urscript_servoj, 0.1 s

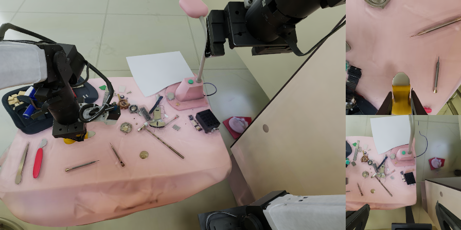R joints 16 78 100 -84 8 14, 277 -173 318, 48 0 -88, 2 -100 1, 92. L joints -13 100 65 -57 0 72, 289 167 55, -1 0 -100, -100 -9 1, 23. Camera -1 12 531, 55 -18 -81, -17 -98 10
servoj([0.2821, 1.3638, 1.7396, -1.4706, 0.1410, 0.2397]) # right
rq_move(0) # right
servoj([-0.2225, 1.7394, 1.1315, -0.9875, 0.0068, 1.2652]) # left
rq_move(190) # left

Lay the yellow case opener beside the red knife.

servoj([-0.1762, 1.6942, 1.1035, -1.0047, 0.0102, 1.0494]) # left
rq_move(255) # left
